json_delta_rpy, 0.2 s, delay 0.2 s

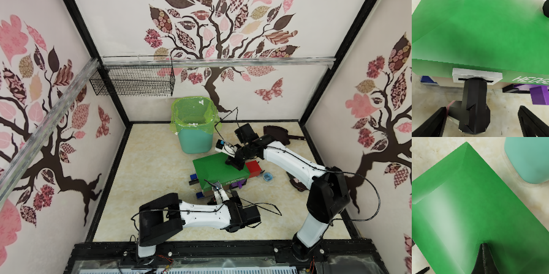R 337 -38 158, 19 50 -84, 93 -37 -1, 0. L 204 -5 87, 79 10 -61, 29 -93 22, 86. Camera -124 62 889, 64 0 -76, -2 -100 -1

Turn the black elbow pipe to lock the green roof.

{"right": {"position": {"x": 0.7, "y": 0.0, "z": -0.2}, "rotation": {"roll": 0.0, "pitch": -0.3, "yaw": 0.0}}, "left": {"position": {"x": -0.3, "y": -0.3, "z": -1.6}, "rotation": {"roll": 7.2, "pitch": 2.3, "yaw": 0.2}, "grip": 0.94}}
